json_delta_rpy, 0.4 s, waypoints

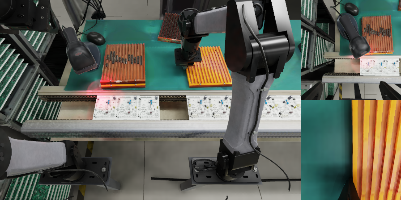R 429 -153 15, 20 -5 -98, 2 -100 5, 0. L 269 276 320, 49 1 -87, 1 -100 0, 92. Camera -81 1 569, 52 0 -85, 0 -100 0

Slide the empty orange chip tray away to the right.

{"right": {"position": {"x": -4.9, "y": -84.2, "z": -0.3}, "rotation": {"roll": -4.6, "pitch": -0.3, "yaw": -1.7}}, "left": {"position": {"x": 0.0, "y": 0.0, "z": 0.1}}}
